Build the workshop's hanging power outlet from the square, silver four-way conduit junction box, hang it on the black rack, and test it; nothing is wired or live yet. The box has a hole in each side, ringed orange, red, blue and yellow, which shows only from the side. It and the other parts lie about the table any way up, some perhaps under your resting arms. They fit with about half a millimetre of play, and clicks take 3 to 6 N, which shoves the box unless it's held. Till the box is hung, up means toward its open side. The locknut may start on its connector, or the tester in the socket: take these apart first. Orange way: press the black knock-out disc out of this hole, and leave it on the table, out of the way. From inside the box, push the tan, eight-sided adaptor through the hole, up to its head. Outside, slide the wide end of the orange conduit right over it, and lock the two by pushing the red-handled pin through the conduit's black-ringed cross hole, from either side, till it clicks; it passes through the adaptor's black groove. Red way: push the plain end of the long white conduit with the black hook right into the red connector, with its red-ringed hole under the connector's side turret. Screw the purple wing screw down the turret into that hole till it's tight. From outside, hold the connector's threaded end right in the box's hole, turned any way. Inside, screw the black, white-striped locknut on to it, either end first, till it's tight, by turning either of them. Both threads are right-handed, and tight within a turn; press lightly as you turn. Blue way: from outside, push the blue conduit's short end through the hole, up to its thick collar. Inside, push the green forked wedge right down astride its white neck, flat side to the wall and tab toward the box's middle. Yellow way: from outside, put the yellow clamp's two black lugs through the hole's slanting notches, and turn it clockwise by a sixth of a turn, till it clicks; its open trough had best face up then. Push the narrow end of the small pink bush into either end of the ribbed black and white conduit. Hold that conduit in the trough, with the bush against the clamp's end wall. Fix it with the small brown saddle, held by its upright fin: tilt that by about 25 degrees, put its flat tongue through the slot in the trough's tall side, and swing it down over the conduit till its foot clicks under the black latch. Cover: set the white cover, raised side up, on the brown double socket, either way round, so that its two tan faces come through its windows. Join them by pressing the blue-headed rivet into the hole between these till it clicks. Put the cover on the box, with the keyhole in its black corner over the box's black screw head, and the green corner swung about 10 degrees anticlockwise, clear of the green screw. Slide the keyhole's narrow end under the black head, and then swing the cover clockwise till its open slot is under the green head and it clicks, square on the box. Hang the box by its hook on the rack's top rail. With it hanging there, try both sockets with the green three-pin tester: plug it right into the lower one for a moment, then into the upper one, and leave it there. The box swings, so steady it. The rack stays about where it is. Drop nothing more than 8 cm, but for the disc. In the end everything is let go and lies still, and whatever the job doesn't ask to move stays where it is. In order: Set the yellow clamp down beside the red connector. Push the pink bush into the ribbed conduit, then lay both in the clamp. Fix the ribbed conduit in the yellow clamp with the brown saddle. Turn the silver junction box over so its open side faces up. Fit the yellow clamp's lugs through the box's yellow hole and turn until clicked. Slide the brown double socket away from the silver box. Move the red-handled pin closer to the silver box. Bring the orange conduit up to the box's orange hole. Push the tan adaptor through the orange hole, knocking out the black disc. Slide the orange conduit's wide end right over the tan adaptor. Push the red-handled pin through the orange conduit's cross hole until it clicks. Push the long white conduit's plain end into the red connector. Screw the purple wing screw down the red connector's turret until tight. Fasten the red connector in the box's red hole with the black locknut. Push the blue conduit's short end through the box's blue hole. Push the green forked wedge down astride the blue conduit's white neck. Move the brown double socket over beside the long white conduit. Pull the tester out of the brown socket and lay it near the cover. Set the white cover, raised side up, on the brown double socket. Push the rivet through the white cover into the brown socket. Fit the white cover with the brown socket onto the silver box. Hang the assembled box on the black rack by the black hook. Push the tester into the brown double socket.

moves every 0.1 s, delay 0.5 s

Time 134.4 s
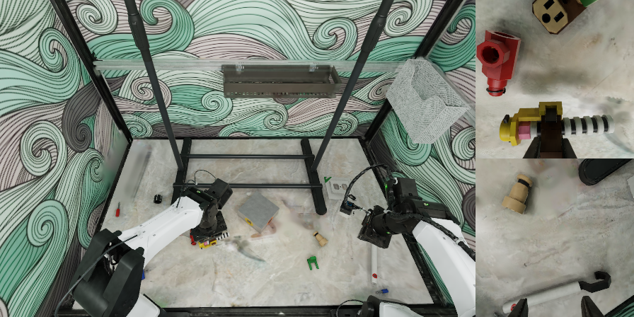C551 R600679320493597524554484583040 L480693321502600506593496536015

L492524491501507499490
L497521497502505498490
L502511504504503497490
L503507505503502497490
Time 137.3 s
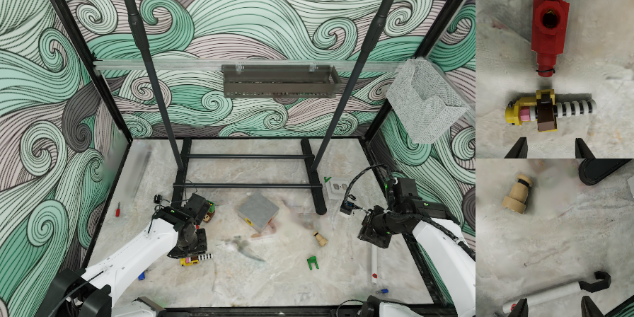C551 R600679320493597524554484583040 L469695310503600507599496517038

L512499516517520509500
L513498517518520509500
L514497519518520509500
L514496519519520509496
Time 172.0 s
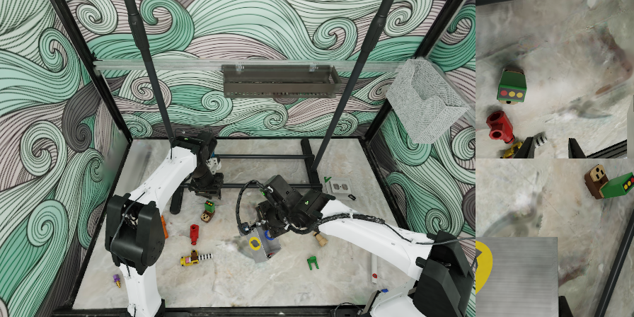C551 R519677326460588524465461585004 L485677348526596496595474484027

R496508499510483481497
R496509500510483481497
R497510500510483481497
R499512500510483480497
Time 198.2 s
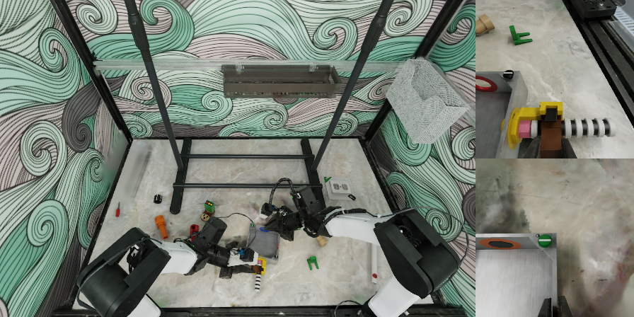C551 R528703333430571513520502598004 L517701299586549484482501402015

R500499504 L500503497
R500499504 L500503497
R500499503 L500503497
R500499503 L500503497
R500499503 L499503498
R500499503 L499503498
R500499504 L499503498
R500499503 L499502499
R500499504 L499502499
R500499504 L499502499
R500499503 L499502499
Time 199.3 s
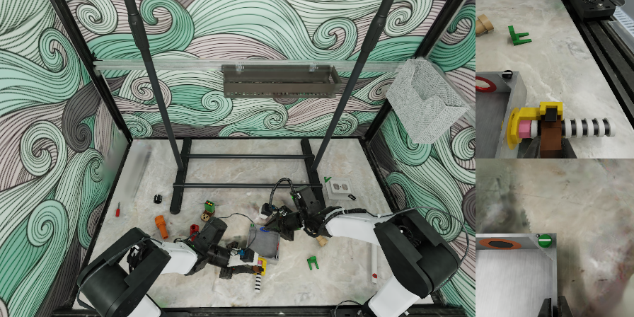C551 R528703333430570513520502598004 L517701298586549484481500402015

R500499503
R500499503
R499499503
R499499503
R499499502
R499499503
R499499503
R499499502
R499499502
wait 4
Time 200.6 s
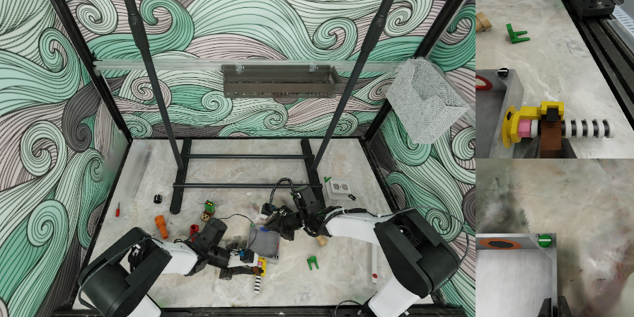C551 R528703333430571513520502598004 L517702298586549484481500402015

R499499499501500500497 L500499504
R498499499 L501499507499500500490
R498499498 L501498510
R498499497 L503496512499500501490
R499499498 L502495511
R499499498 L501496508
R499499497 L500497506
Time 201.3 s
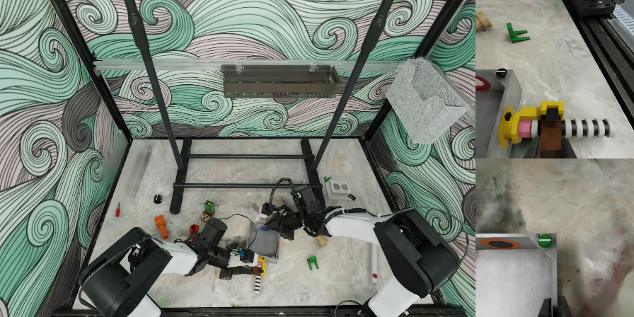C551 R528703334431571514520500598004 L517702298585549484481499402015

R499499497 L500497502
R499499497 L500497499499502499490
R499499497 L500497500
R500500497 L500497500
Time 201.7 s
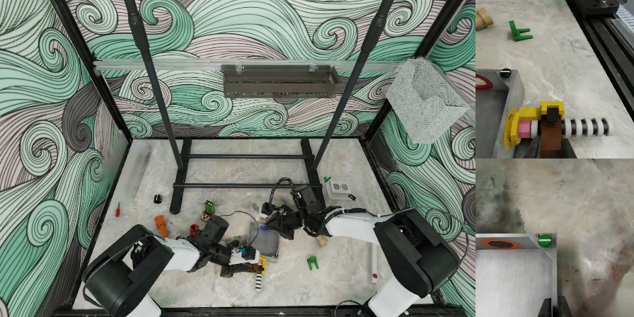C551 R528703334431571515521500598004 L518702300585550483482498402015

R500499497 L500497500
R500499497 L501497500
R500499497 L501497500
R499499498 L501497500
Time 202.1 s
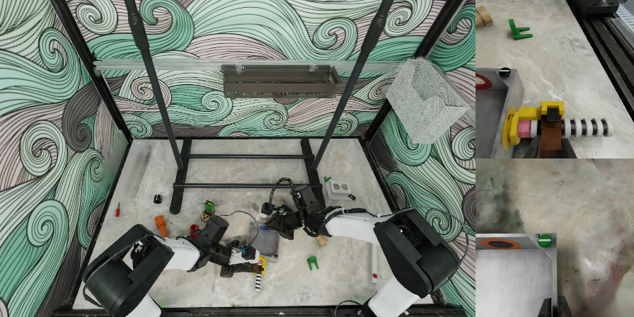C551 R528703334431571515521500598004 L517702299585551483482497402015

R499500498 L501497500
R499499498 L501497500
R499500498 L501497500
L501497500
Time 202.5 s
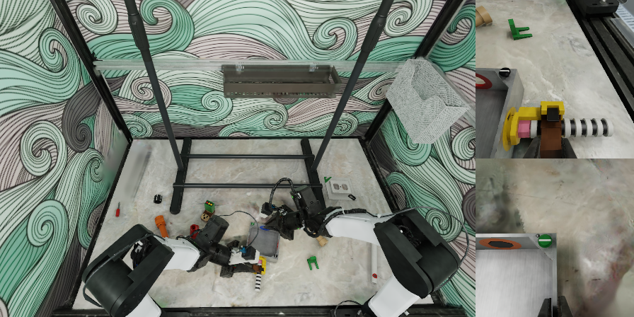C551 R528703334431571515521500598004 L517702299584551483482497402015

L501497501
L501497501
L501498501
hold
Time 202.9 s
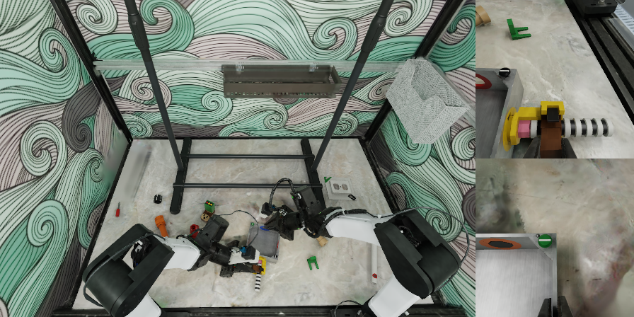C551 R528703334431571515521500598004 L517702299584551481481496402015

L500499502
L500499502
hold
hold
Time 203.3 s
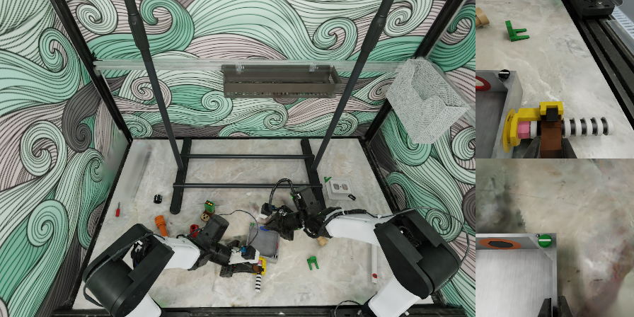C551 R528703334431571515521500598004 L517702299584550480480496402015

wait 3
R500500495498499500497 L500499509504500498490
R499501491497498500497 L500498516506500495490
R500502491496498500497 L502496515507501494490
R500502490496498500497 L505492514508501493490
R498501491497498501497 L507491511508501495490
R497499492497498501497 L508491509508502495490
R497499493497498501497 L507495509506501497490
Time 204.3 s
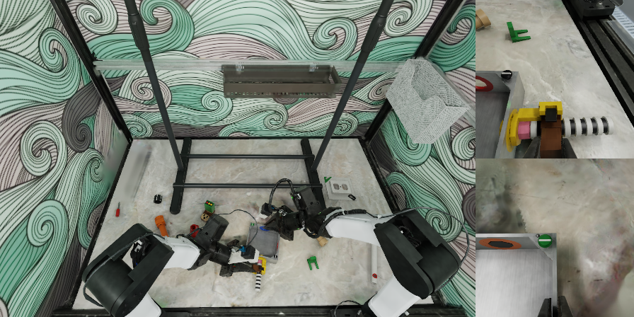C551 R528703334431571515521500598004 L517702300585549481480497402015

R497499493497498502497 L505498508505500499490
R498500492497498501497 L502502509503498501490
R500501491496498500497 L500505510502496503490
R501503491496498500497 L499505511502496503490
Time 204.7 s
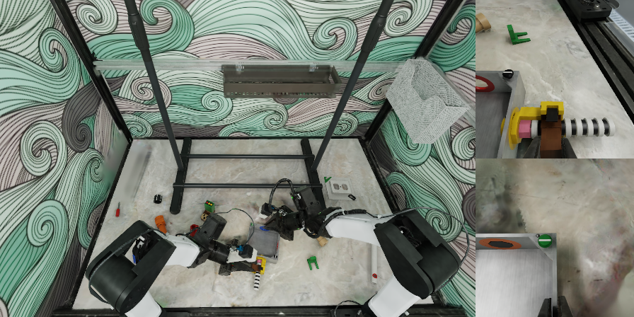C551 R528703334431571515521500598004 L517702300586547479478497403015

R503504490496498499497 L499505512503495503490
R503505490495498499497 L500502513504496501490
R503505490495498499497 L502499514505497500490
R502504491496498499497 L503498513505497500490
R502503491496498500497 L503499511505498500490
R501502492496498500497 L503498510505498499490
R500501493497498500497 L504498510505498499490
R501501495498499500497 L503499507503499500490
R501500497 L503499504502499500490
R502500499499500500497 L502500501501500500490
R502499500 L501501499500500500490
R502499500
R502499500
R502499500
R502499500
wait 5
R498501497 L501500502502499504490
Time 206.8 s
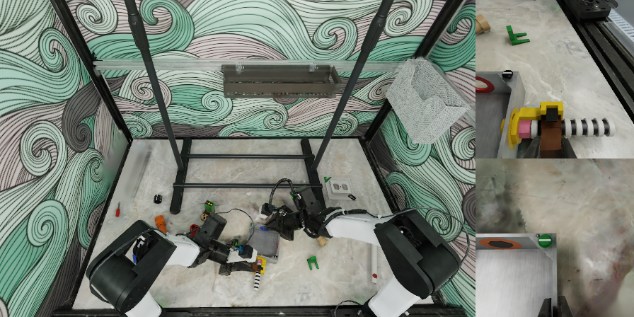C551 R528703334431571515521500598004 L517702300586547479477498403015

R497502493498499500497 L503499504503498507490
R497502493 L504497506505497510490
R497502494 L504495508506497512490
R497502494 L504494509507496516490
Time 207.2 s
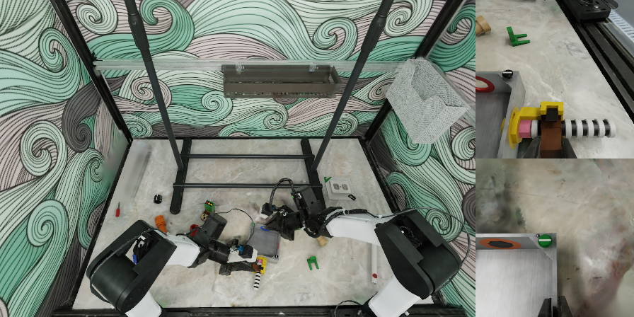C551 R529703334431571515521500598004 L517701300586546479477498403015

R497502494 L504494509508496519490
R497502494 L504494509509497521490
R497502494 L504494509509497522490
R497502495 L504494509509497522490
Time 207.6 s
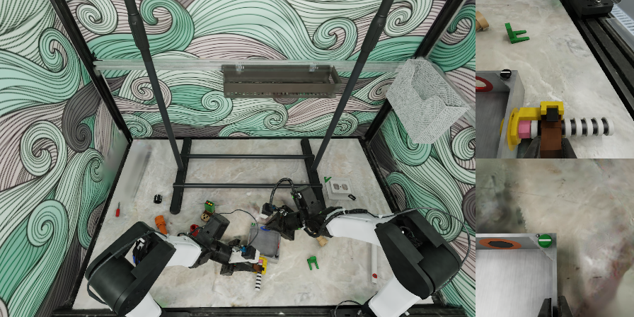C551 R529703334431571515521500598004 L518702300584551480477499403015

R497503494 L504494510510497522490
R497503495 L504494510510497521490
R497503495 L504494509510497521490
R497503495 L504495509509497521490
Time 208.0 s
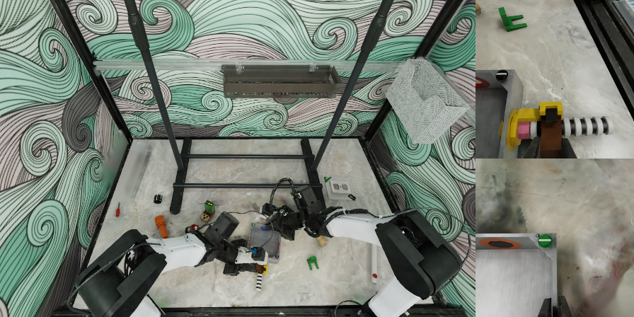C551 R529703333431571515520500598004 L519701299575563482478498402015

R497502495 L505495509509497521490
R497502495 L505496510509498521490
R498502496 L505496510510498520490
R498502496 L505496510510498520490
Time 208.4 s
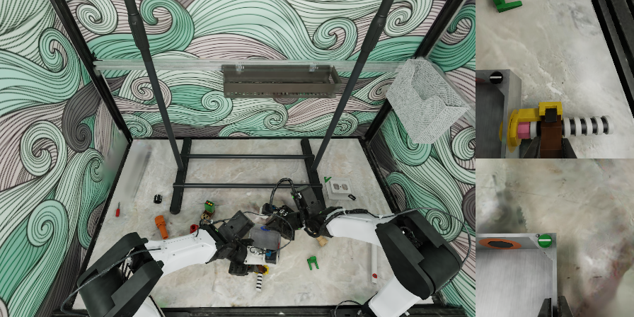C551 R529703333431571515520500598004 L520700299557581486479498402015

R498502496 L505497510510498520490
R498502496 L505497509510498520490
R498502496 L504497509510498520490
R499502498 L504498509510499520490
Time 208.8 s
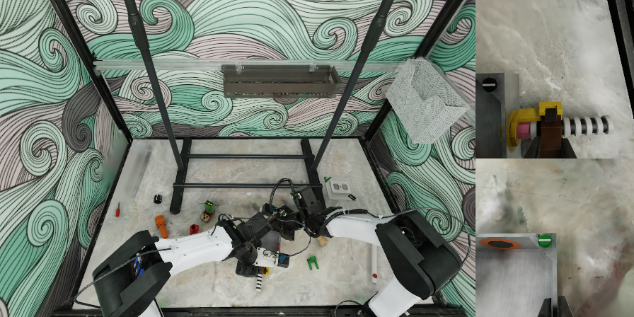C551 R529703333431571514520500598004 L522700299537592489479497402015

R499501500500501501497 L504498509510499521490
R500501501 L502498508508499515490
R500501502 L500497506506500508490
R500500502 L497497506504500502490
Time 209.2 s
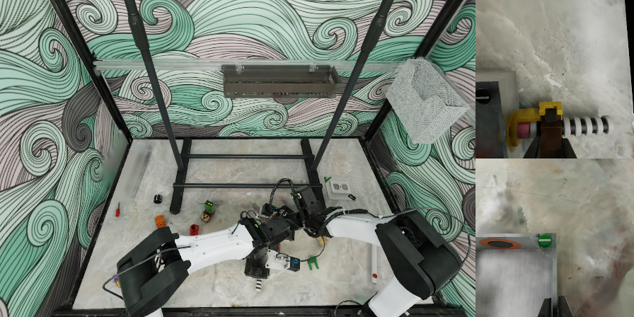C551 R529703333431571514520500598004 L523700298517598493480497402015

R500500503 L496498506502499500490
R500500503 L495498504501500498490
R500500503 L495498502501500497490
R500500503 L495498502
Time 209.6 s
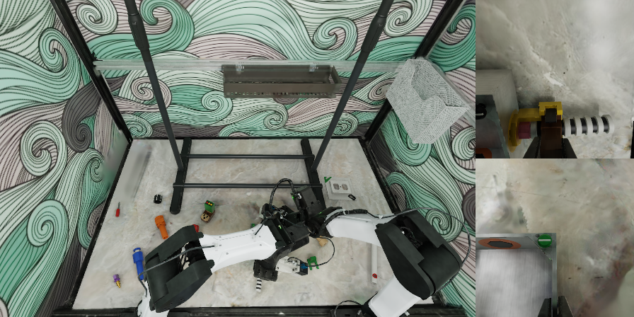C551 R529703333431571514520500598004 L524700298498600497481497402015

R500500503 L495497502
R500500503 L495497502
R500500503 L495497502
R500500503 L495497502
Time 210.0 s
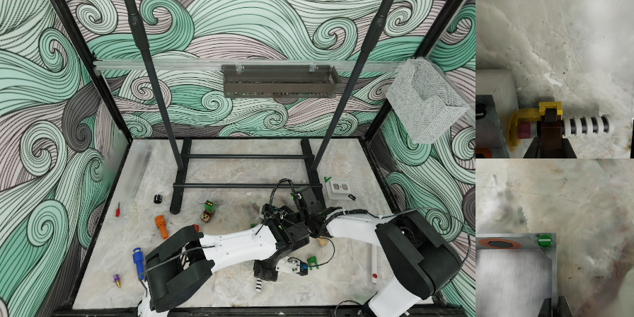C551 R529703333431571514520500598004 L524701298499600497481497402015

R500500503 L495497502
R500500503 L496497502
R500500503 L496497502
R500500502 L496497502
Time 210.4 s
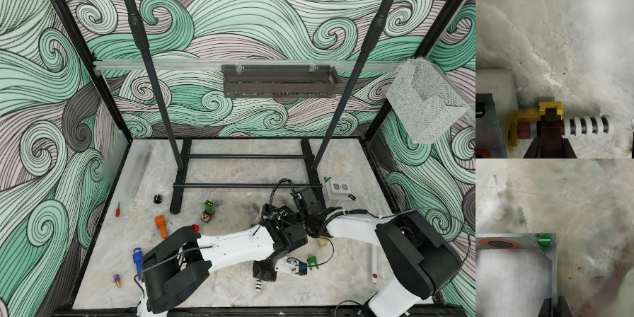C551 R529703333431571514520500598004 L524701298500600497481497402015

R500500502 L496497501
L497498501
L497499500
L497499500
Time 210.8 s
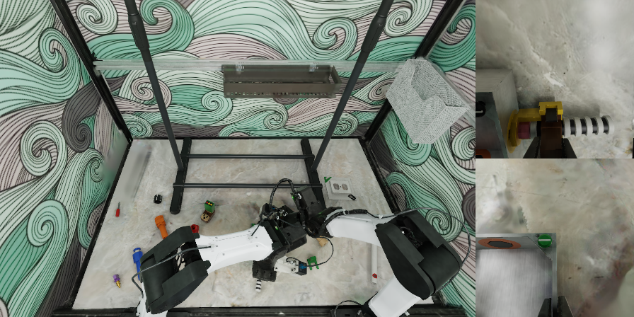C551 R529703333431571514520500598004 L524701298501600497481498402015

L498499500
hold
hold
hold
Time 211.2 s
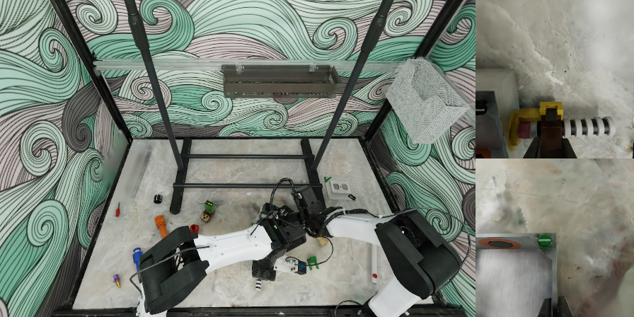C551 R529703333431571514521501598004 L524700298502600498481498402015

hold
hold
R500500500
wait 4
L500499499499500500524
L500500499499500500524
L500499500499500500519
L501499499
hold
L499501498
L498502497
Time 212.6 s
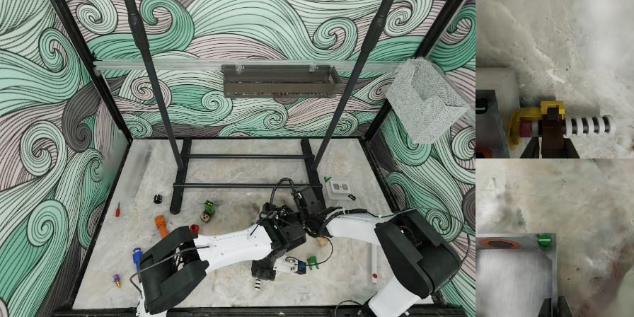C551 R529703334430570514521501598004 L523700299501600499481499402028

L498502497
L499502497
L499502498
L499494498
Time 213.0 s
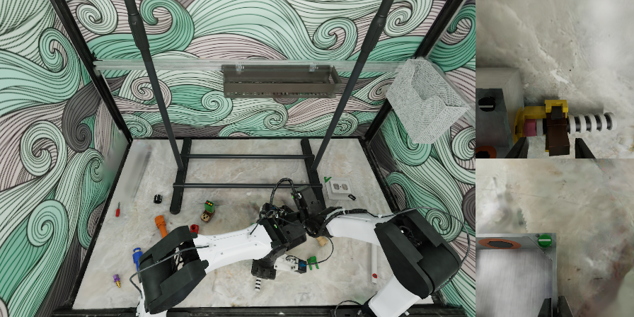C551 R529703333430570514520500598004 L524700299502600499481499402037

L499485499
L496475500500499500500
L494468502501497498500
L482473505501492498500
L471482507501487498500
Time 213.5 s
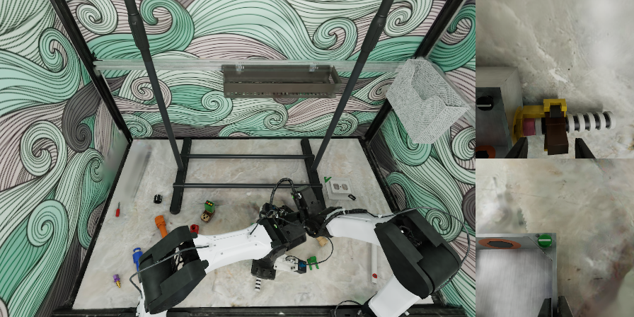C551 R529703333430570514520500598004 L523699299501600498481499402037

L461491509501483499500
L454498508501480499500
L466500506501484499500
L469499508503483498500
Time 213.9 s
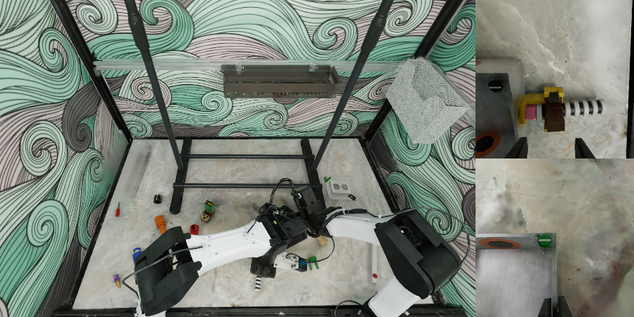C551 R529703333430570514520500598004 L522693299502600499481499402037

L469499511504482497500
L471501510503483498500
L469499512504482498500
L467499513504482497500
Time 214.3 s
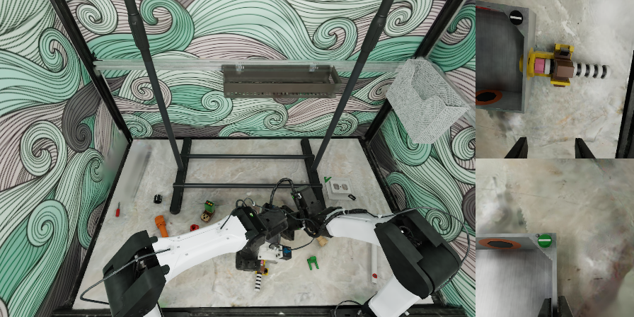C551 R529703333431570514520500598004 L510688302504600500497500400037

L470501511503484498500
R500491499 L468499512504483498500
R499482498499499500497 L467499512504482498500
R499479498 L470501509503484499500
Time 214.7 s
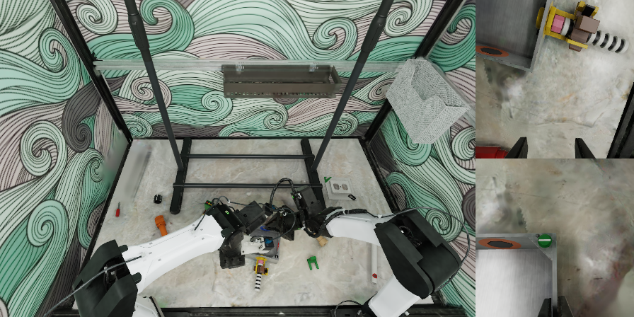C551 R529703334431570514521500598004 L500687304507600503513502401037

R494480497500494501497 L467500510503483499500
R487481496502490502497 L465500511503483499500
R485482497503489503497 L468502508502485500500
R482485495503485504497 L466501508502485499500
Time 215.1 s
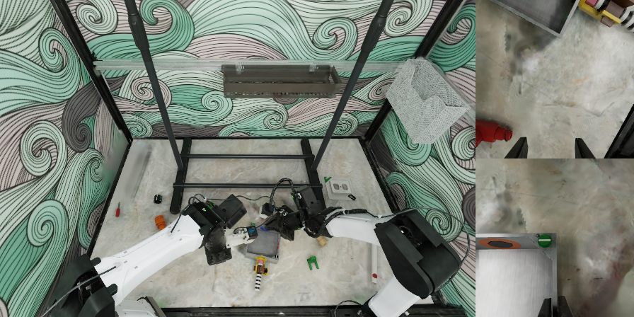C551 R529703333431571514521500598004 L489685307509599507530504405037

R480489493502481504497 L464501508502484499500
R481491492501482504497 L468502506501486499500
R479492489500480504497 L468501506501487499500
R479492487500478505497 L466501507501486498500
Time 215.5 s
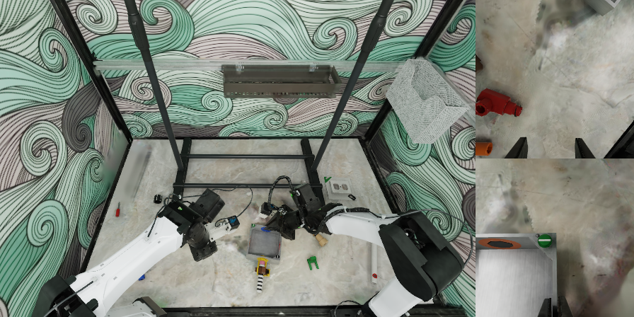C551 R528701332433574511518502598004 L478683311510599512547506412037

R481492488499481505497 L471502506500488499500
R483496489499482505497 L469501506501488498500
R485500488498484505497 L468501506501488498500
R486500489498486505497 L471501506501489498500
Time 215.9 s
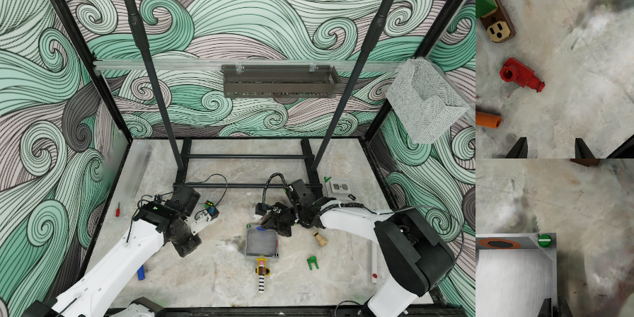C551 R525700332434575504506499600004 L467682314510598517563507422037

R489502490498490506497 L470500507501488498500
R492503492498493506497 L469499509502487497500
R494503493498494505497 L474498509502489497500
R495502494498495505497 L478497510502491498500
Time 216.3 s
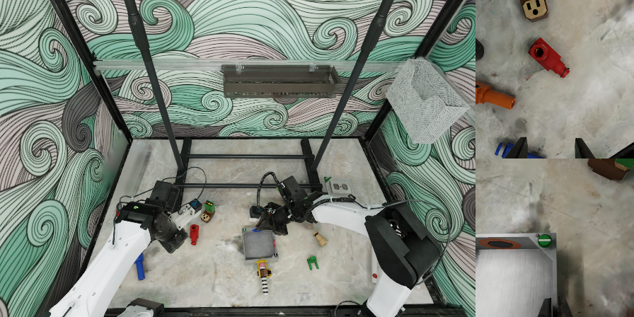C551 R520700331434575495491498600004 L456680316508598520575507434037

R496501494499496504497 L482496511502493498500
R497501495499496503497 L498503517502496498506
R497501495499496503497 L514510521502499498506
R497501495499496503497 L530516527502501498508
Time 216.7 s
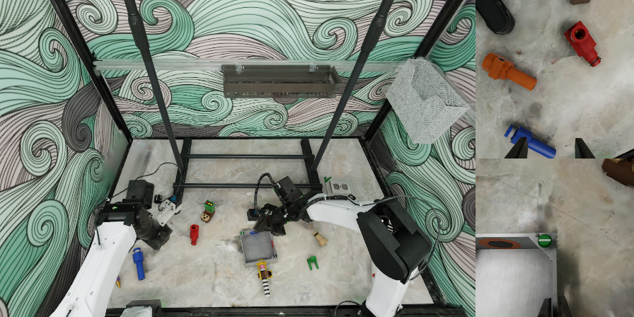C551 R519702330434574491485499599004 L444680317507597522585506448037

R498501495499497503497 L534519531502499498505
R499501496499498502497 L532521531502497498500
R500500497499498501523 L531522532502495498508
R500501497499499500523 L531522532503495499508
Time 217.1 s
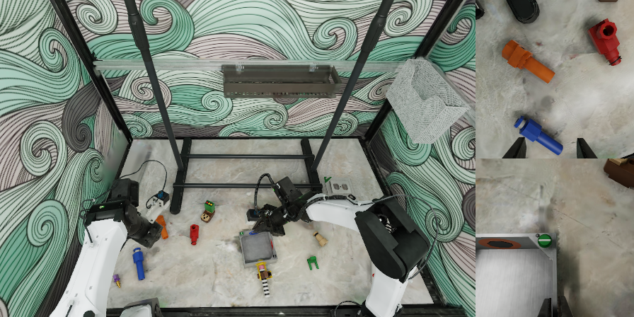C551 R518702329433574490484500599004 L439680319507597522589504455041

R501501498499500500516 L532522533503495499500
R503503499 L522515528504495500500
R503503500 L522512530505495500500
R503503500 L525511533506495499500
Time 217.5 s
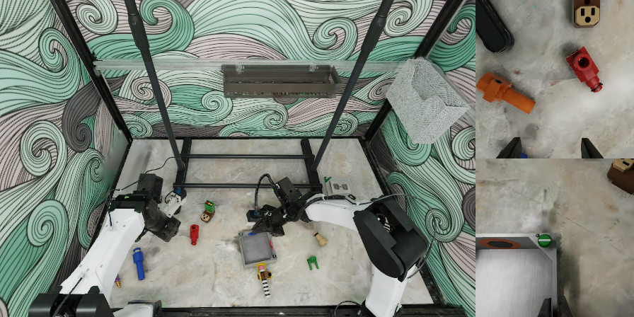C551 R517702329431572488481499598006 L450685326511597521587501450049

R503503500 L533515536505496499500
R503503500 L533517535505497499500
R502502501 L531516533505496499500
R507497504 L520509526505496499500
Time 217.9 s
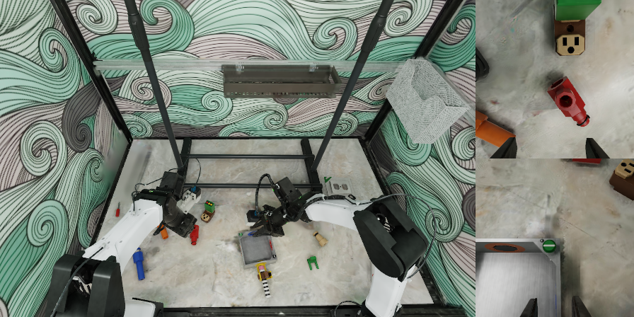C551 R517702328430570486480500598025 L460692331512598518587499450055

R512491506 L511504520505496500500
R517485506 L504501514504497500500
R519479507 L503502511504497501500
R516474507 L503502510503498501500
